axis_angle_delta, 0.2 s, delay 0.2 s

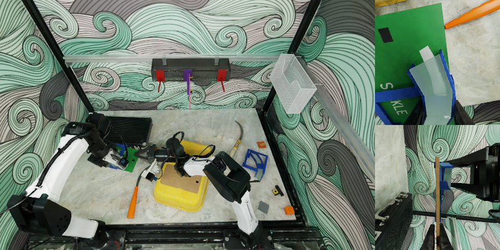R 301 167 195, 7 100 -3, -14 4 99, 3. L 263 272 208, 12 -3 -99, -89 43 -12, 35. Camera -126 -55 908, 64 0 -77, -1 -100 0

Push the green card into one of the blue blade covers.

right position: 0.3 1.2 -0.2; rotation: -0.69 0.70 0.20 0.8; gripper: 0.0
left position: 0.2 0.3 0.0; rotation: 0.42 -0.86 0.30 0.3; gripper: 0.0
